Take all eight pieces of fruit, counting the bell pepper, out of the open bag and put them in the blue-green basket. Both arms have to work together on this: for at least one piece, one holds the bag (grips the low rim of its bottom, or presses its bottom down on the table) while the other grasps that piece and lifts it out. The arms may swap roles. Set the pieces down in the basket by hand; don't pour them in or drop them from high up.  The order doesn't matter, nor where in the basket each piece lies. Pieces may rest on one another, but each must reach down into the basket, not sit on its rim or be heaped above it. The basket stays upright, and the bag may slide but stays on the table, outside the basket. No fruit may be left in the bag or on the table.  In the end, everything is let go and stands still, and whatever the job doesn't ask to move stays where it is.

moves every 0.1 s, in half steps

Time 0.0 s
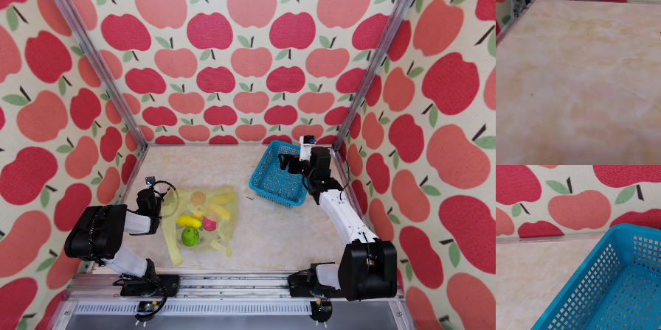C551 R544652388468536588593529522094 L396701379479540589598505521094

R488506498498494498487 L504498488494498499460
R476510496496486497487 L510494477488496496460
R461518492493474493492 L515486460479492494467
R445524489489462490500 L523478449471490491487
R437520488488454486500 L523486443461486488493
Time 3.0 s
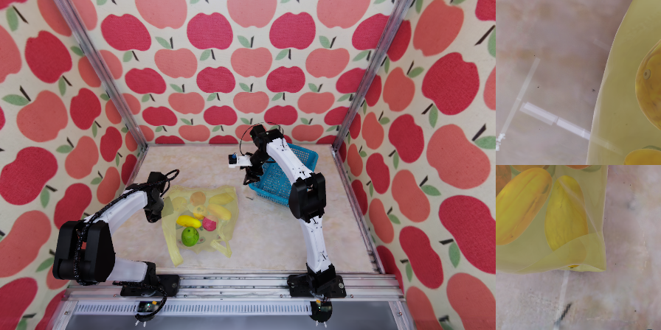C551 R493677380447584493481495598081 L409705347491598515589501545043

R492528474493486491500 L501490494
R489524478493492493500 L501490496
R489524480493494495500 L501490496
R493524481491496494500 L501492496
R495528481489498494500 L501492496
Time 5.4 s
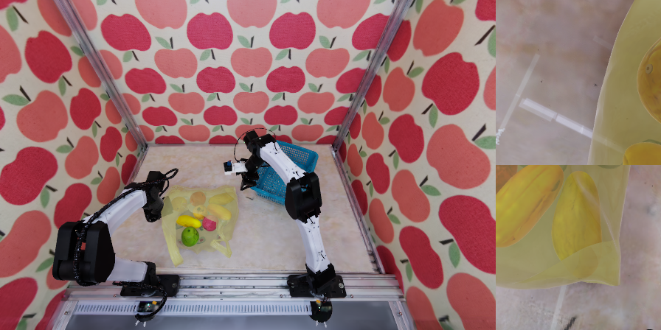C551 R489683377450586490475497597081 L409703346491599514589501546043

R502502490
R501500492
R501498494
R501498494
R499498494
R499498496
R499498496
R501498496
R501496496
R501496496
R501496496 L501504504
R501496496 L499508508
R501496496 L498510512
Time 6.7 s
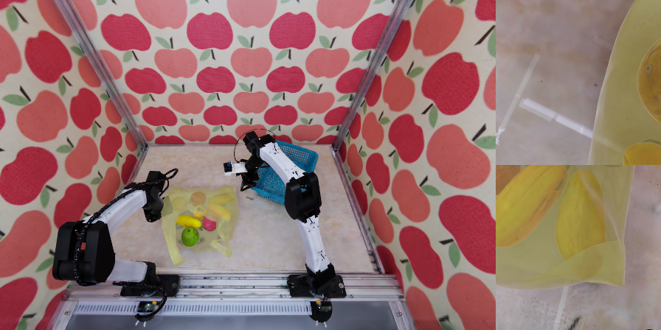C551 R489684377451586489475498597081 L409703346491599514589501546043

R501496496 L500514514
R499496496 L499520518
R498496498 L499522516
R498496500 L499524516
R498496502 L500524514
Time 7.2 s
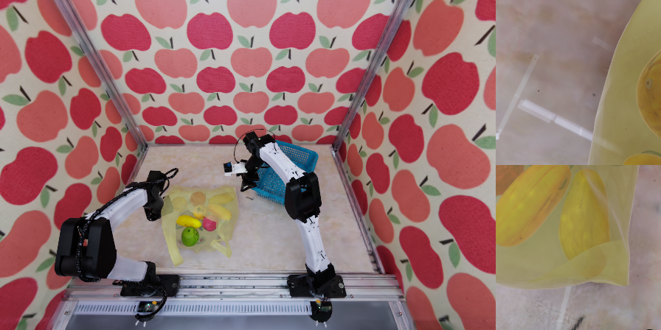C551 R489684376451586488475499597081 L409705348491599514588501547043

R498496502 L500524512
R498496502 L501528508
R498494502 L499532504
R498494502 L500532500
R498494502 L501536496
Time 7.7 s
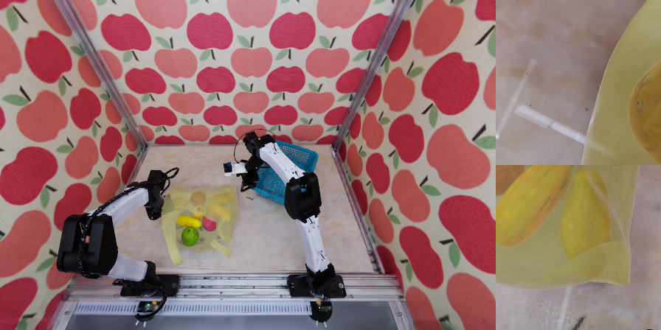C551 R489684376451586488475500597081 L409706351491598517588500547043

R497494504 L499542492494502501500
R497494504 L500542488492502501500
R498496502 L500542488492502501500
L500542488494502501500
L500542488494502501500
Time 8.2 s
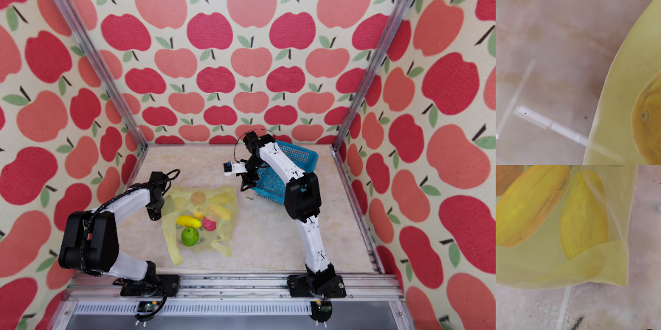C551 R489684376451586488475499597081 L409709351491598516588500547043

L500542488494502501500
L500542488494502501500
L500540488494502501500
L500542488494502501500
L500542488494502501500
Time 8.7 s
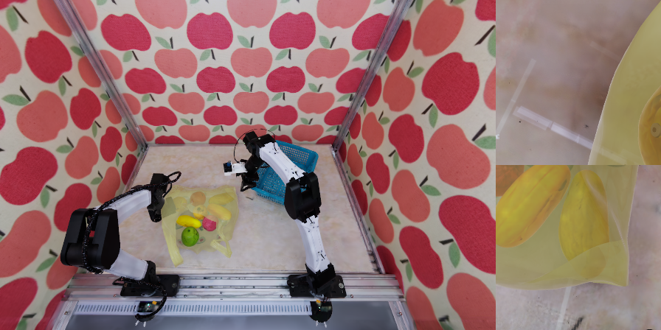C551 R489684376451586488475499597081 L409712351491598516588500547043

L500542488494502501500
L500542486494502501500
L500542486494502501500
L500540486494502501500
L500540486494502501500
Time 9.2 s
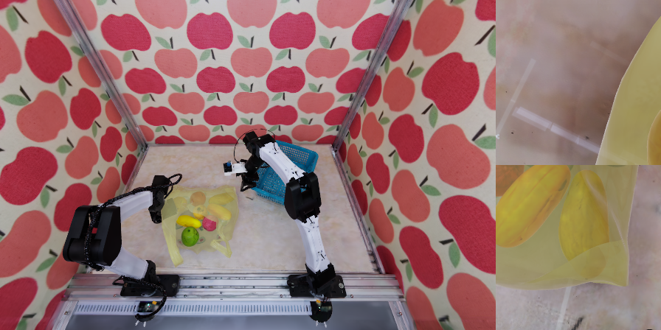C551 R489684376451586488475499597081 L409715351492598516588500547043

L500542486494502501500
L500540486494502501500
L501542484494502501500
L499542484494502501500
L499540484494502501500
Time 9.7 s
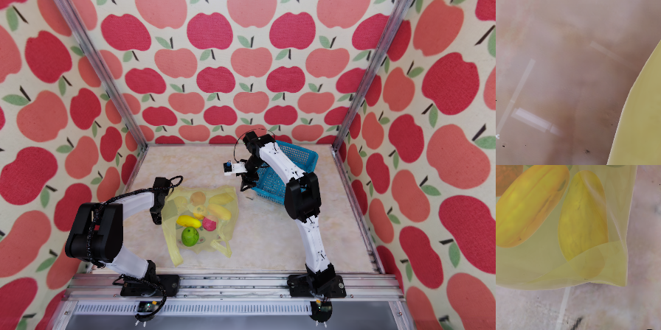C551 R489684376451586488475499597081 L409719351492598516588500547043

L500540486494502501500
L500540486
L499542484
L500500500500500500500
hold
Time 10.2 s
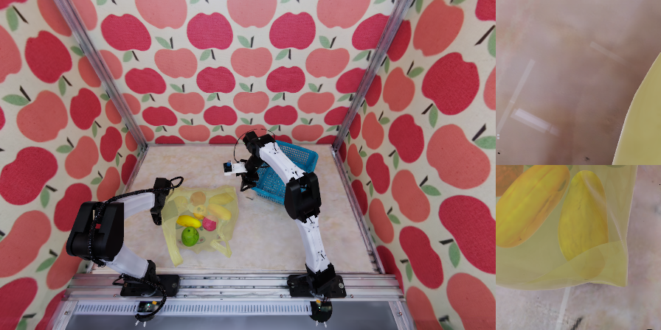C551 R489684376451586488475499597081 L409720351492598516588500547043

hold
hold
L500498498
L500492498
L500494498500500500495
L500494498500500500495
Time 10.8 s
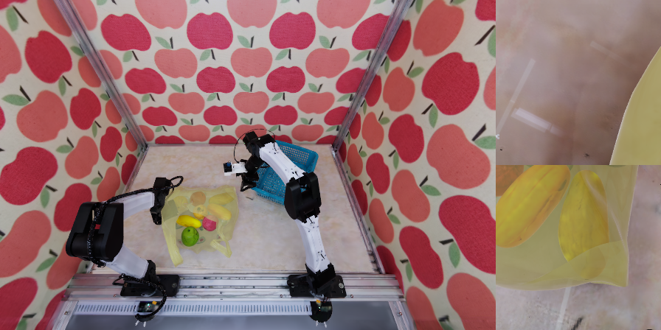C551 R489684376451586488475499597081 L409719351492598516588500547040

L500496500500500500495
L500498500500500500495
L500498500500500500495
L500500500500500500495
L500500500500500500495
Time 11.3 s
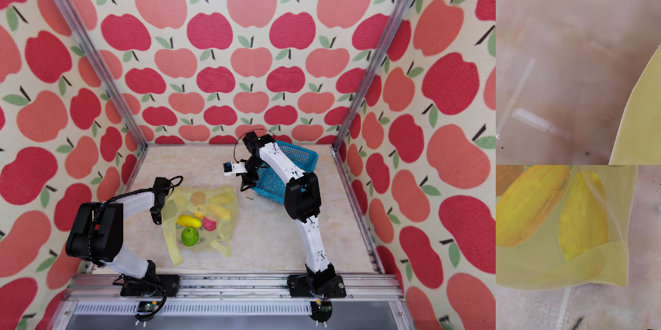C551 R489684376451586488475499597081 L409719351492598516588500547031

L500498500500500500495
L500500500500500500495
L502500500500500500495
L502498502502500500495
L502498502502500500495
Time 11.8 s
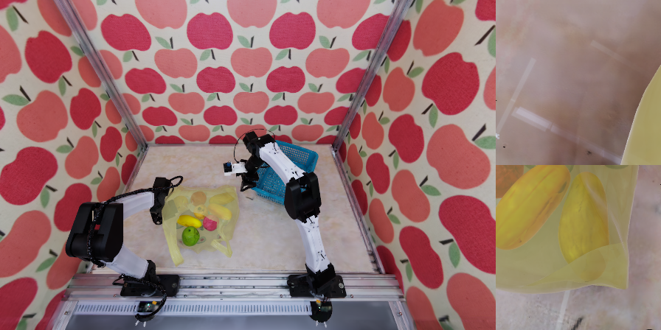C551 R489684376451586488475499597081 L409719351491598516588500547024

L502498502502500500495
L502500502502502500495
L502498502502502500495
L502500502502502500495
L502500502502500500495
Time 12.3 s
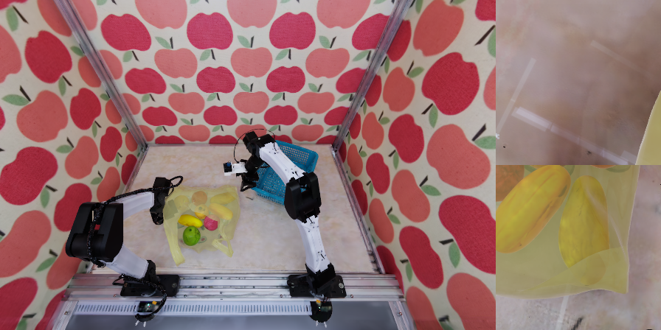C551 R489684376451586488475499597081 L409719351491598516588500547014

L502498502502500500495
L502500502502500500495
L502500502502500500495
L502500502502502500495
L502500502502502500495
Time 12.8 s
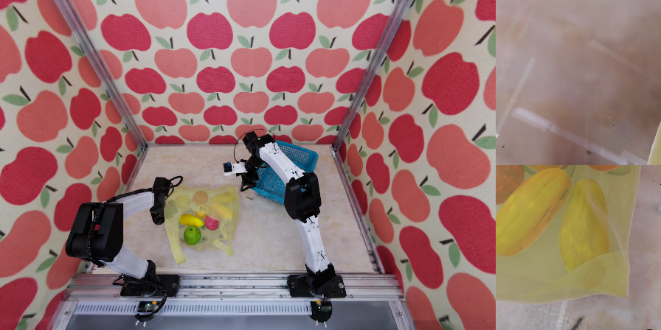C551 R489684376451586488475499597081 L409719351492598516588500547005

hold
hold
hold
hold
L500500502502500502508
hold
hold
hold
hold
hold
L496500501
L496500499
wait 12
R496510501
R490522500500502500500
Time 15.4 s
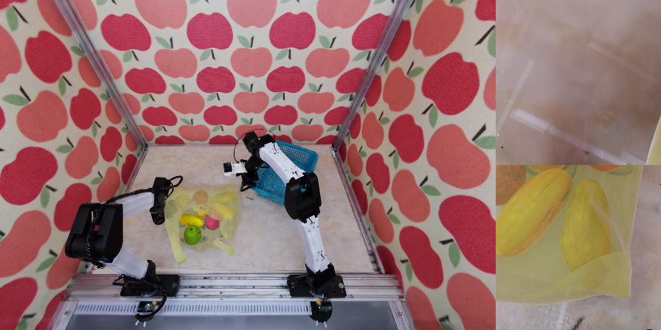C551 R489684376451586488475499597081 L409718351492598517588499547005

R482540501
R473552504502506500500
R466562509504508503500
R462570512506510503500
R457570515506510503500
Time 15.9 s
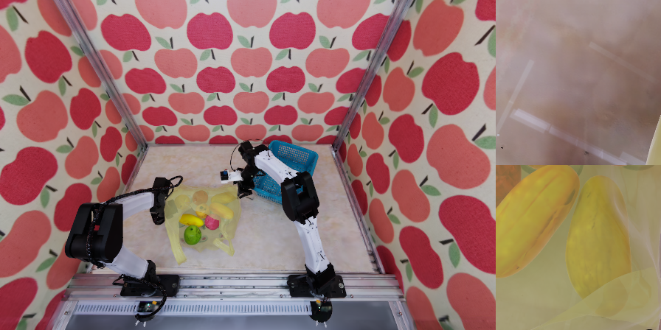C551 R484696373451586486477503597081 L409718351492598517588499547005

R454570519508508503500
R454572519508506501500
R461580516504506499500
R475576516501506496500
R483576516501506496500
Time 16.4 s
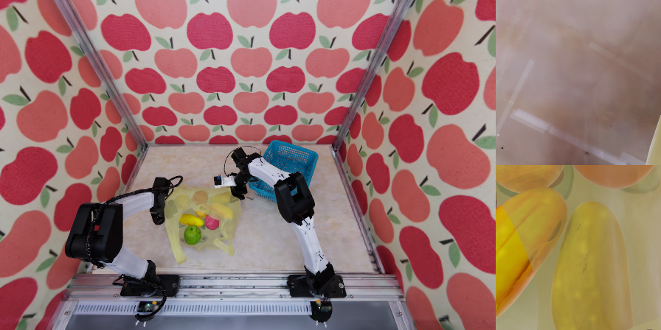C551 R477702373448585490478499598081 L409718351492598517588499547005

R488572514501504494500
R488568510501504494500
R489568508499502494500
R491566507499502492500
R494564509499504492500
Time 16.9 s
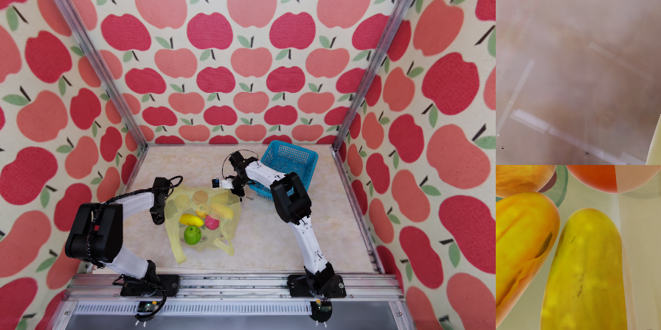C551 R473708373448585490479498598081 L409718351492598517588499547005

R496560510499504492500
R499558508499504492500
R499560508499502492500
R501558506499502492500
R503556507497502491495
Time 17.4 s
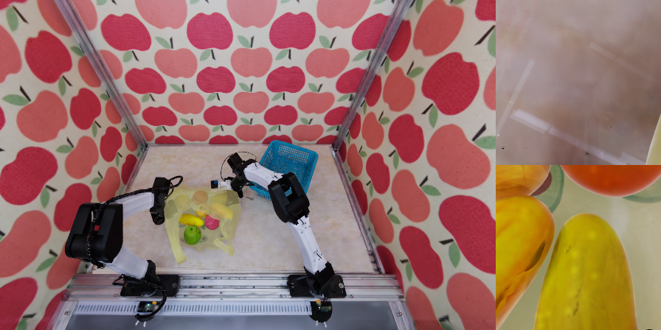C551 R472710373447584491479498598081 L409718352492598517588499547005

R505550507497502491495
R507548507499504492493
R505544507499504492493
R505542507499502492493
R507540507499502492493
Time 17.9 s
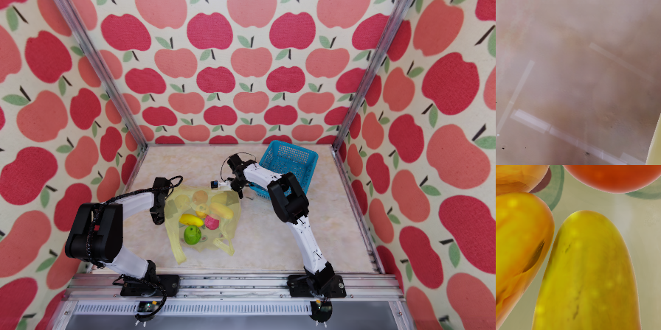C551 R472712373447585490480498598068 L409718352492598517588499547005

R507540507499502492493
R507540507499502492493
R507540507499502492493
R507540507499502492493
R507540507499502492493
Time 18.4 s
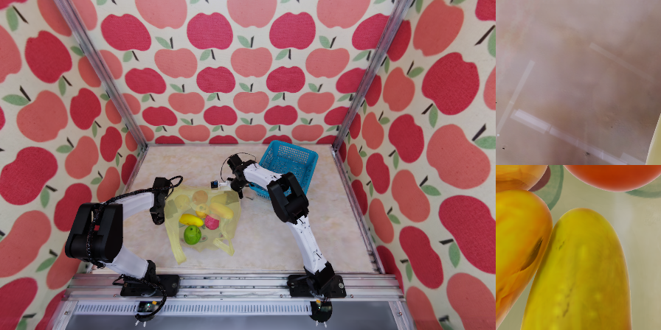C551 R472712373448585490480499598056 L409718352491598517588500547005

R505538507499502492493
R505530507499502494493
R505524507501502494493
R507522507501502494493
R507522507501502494493
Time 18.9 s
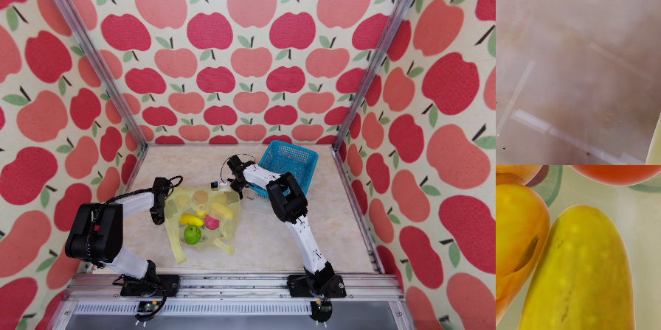C551 R471714373448585490480499598049 L409718352491598517588500547005

R507522507501502494495
R507522507501502494495
R507522505501502494506
R507508505501502494500
R507494505501502494500
R507472505501502494500
R507450505501502494500
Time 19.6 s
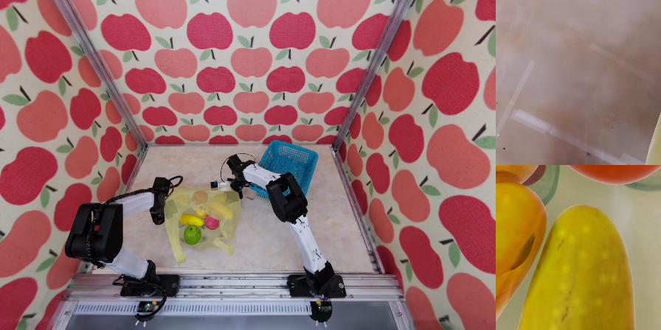C551 R472713374450586491480499598049 L409718352491598517588500547005

R505422505
R502402500498502500500
R504386499498506502500
R511380496496510501500
R523376496496514501500
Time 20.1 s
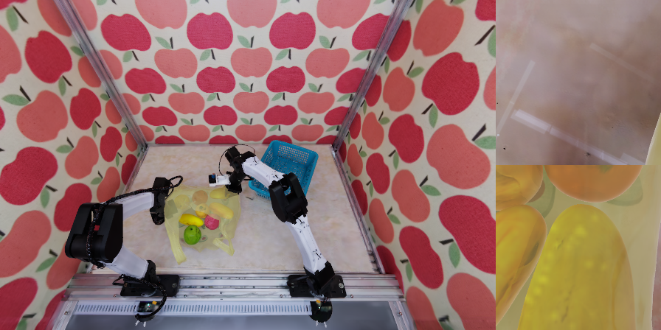C551 R472702375452587491483501599049 L409718352491598517588500547005

R529366497495516503500
R541362499497520504500
R552362502497522506500
R568370505497524506500
R574380504497524506500
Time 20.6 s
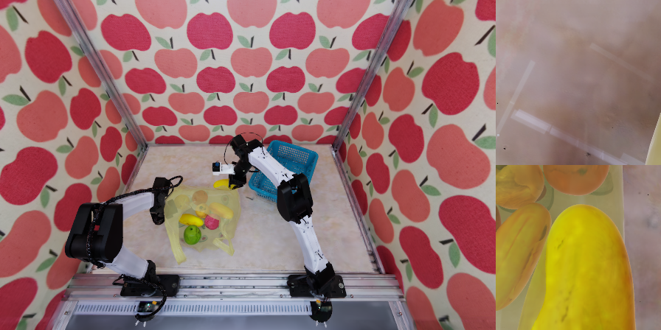C551 R479687377452588493495505600049 L409718352491598517588500547005

R580396505497524506500
R583406503497524508500
R585416504499524508500
R587426502499524508500
R587442498496524510500
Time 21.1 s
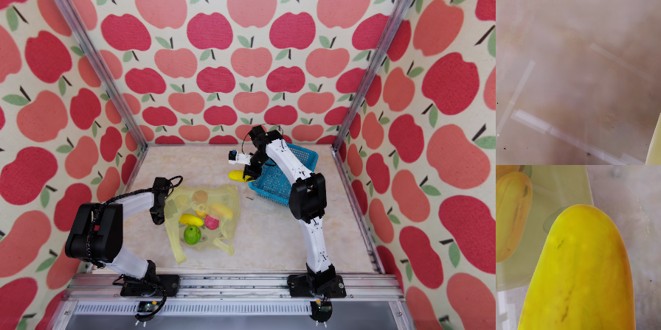C551 R497678382452588499512508599049 L409718352491598517588500547005

R585454498494522509500
R583466499494522511500
R579472501496520512500
R573482500498518512500
R569486501502518512500
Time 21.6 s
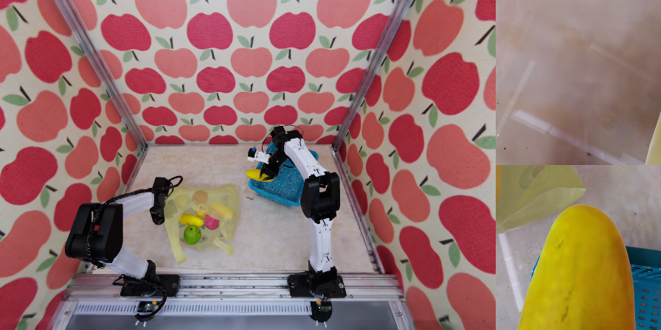C551 R516682384453588500529515595049 L409718352491598517588500547005

R558498503504516515500
R552508506506514515500
R541518511508512513500
R535524512510512514500
R524528512512508512500
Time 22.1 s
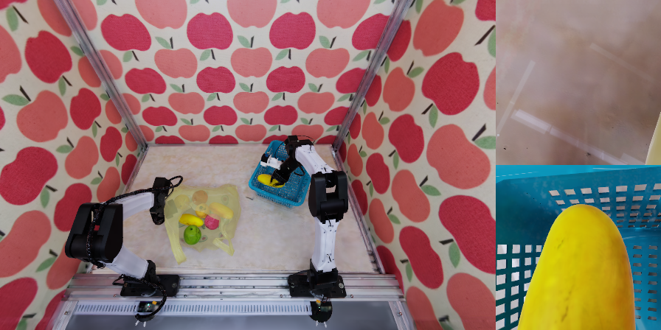C551 R528694385453588501539520590049 L409718352491598517588500547005

R518532515514506512500
R509530518516502513500
R505528517516500513500
R499514516514498512500
R498514514512496512500
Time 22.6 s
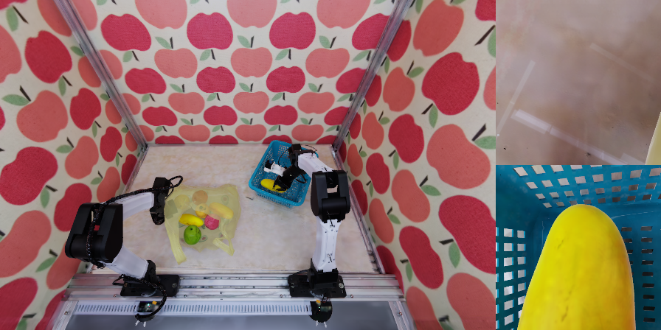C551 R531704385452588505542518589049 L409718352491598517588500547005

R496516512508496511500
R497520504504496511500
R498520502503498509500
R498512500505498509500
R498508502505498509500
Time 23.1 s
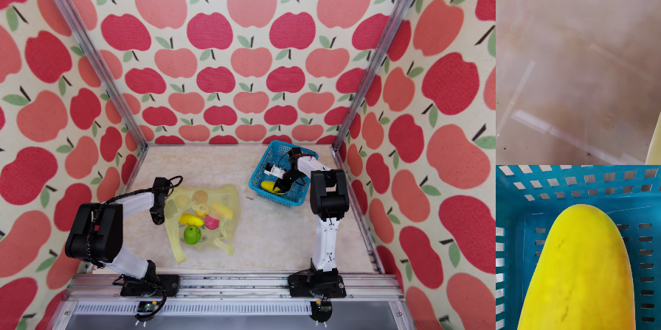C551 R532710386452587507542516589049 L409718352491598517588500547005

R498506502505498509500
R500506502503498509500
R500508500503496509500
R498504498503496509500
R498500498503496509518
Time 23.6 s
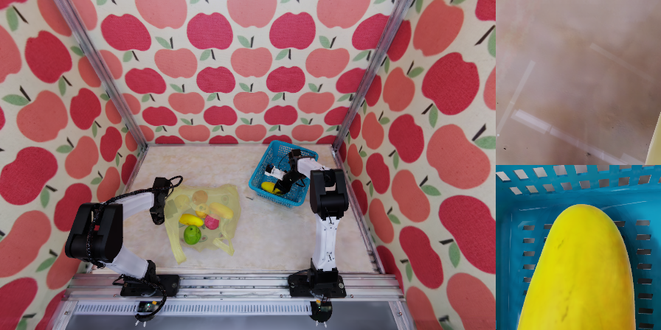C551 R532713387451587507541515590052 L409718352491598517588500547005

R496496497501498508518
R496494497501498508511
R497492495501498508500
R497492495501498508500
R497492495501498508500
R497490495501498508500
R497492493501498508500
R497490493501498508500
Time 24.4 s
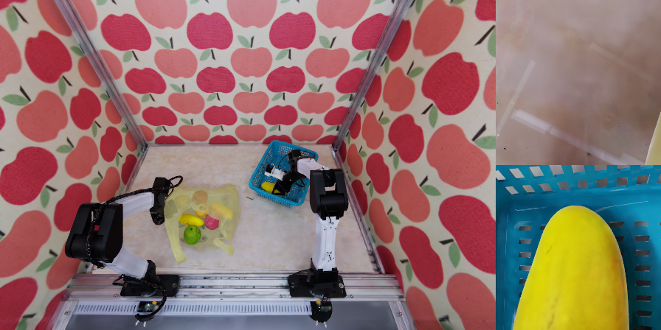C551 R532713387451587508541515590066 L409718352491598517588500547005

R497490493501498508500
R497490495501498508500
R497488495501498508500
R497488495501498508500
R497488495501498508500
R497488495501498508500
R497488495501498508500
R497490495501498508500
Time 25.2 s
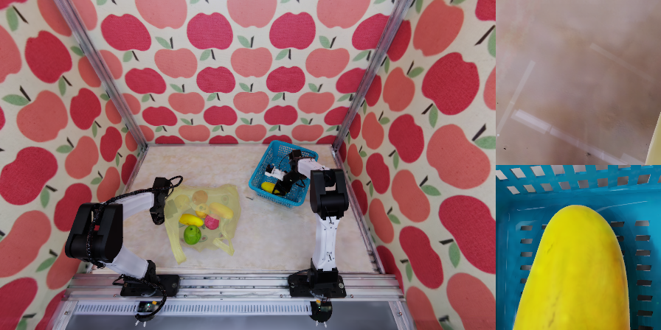C551 R532713387450586508541516590066 L409718352491598517588500547005

R496490497501498506500
R496492497
R496492499
R498492500
R498492500
R498492500
R498492500
R498492500
R498492500
R498492500
R500480500
R500468500
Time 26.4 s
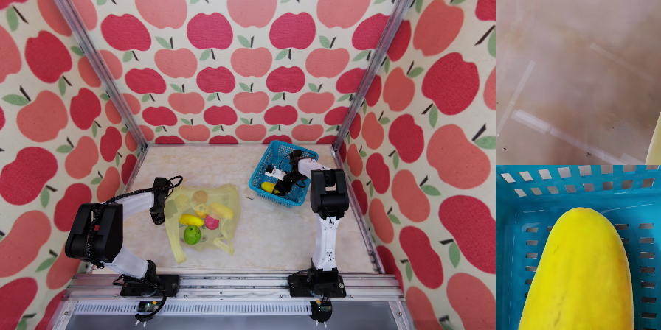C551 R532713387448585507540517590066 L409718352491598517588500547005

R500446500
R499422504
R498396510506500501500
R498380510508500501500
R498380502504504501500
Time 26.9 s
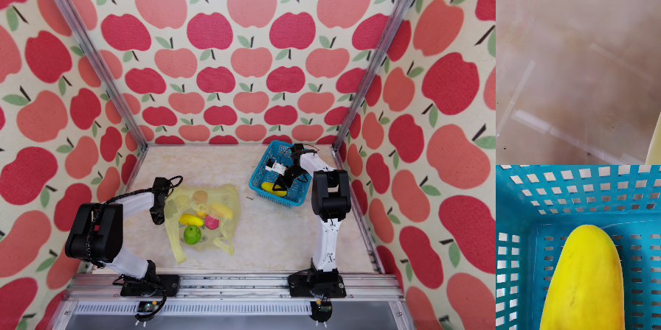C551 R532703387448585507540517590066 L409718352491598517588500547005

R495386491502506500500
R491392482500510500500
R483394477498514502500
R474396471500518502528
R463400466500518500528
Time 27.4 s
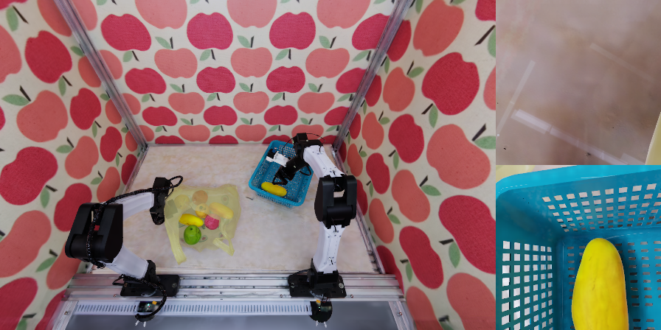C551 R530684385447584511545516588086 L409718352491598517588500547005

R451414455500520500515
R445428451500522500500
R446452445500526498500
R446470445500530498500
R447482451503532496500
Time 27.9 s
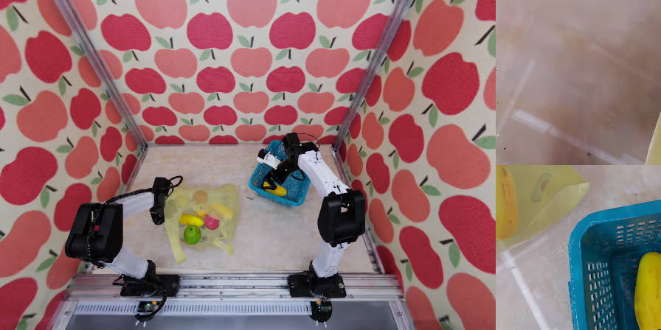C551 R518674372447584513552519583093 L409718352491598517588500547005

R446486461507534497500
R445490467509536497500
R444492471510538500500
R444492473512540500500
R443492477514540500500
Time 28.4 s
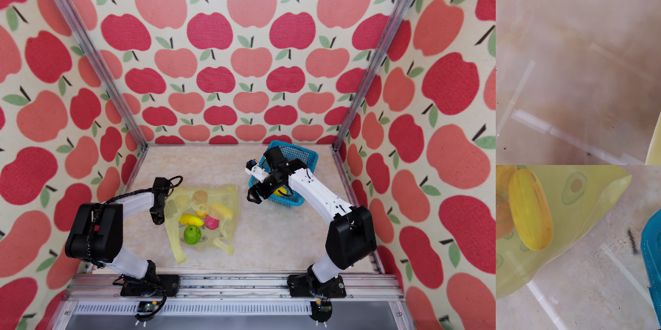C551 R506676358452585519563520575093 L409718352491598517588500547005

R443488478516542503500
R442488480516544503500
R442486480515544505500 L500500500500500498508
R440486480517544505500
R440484480517546507500
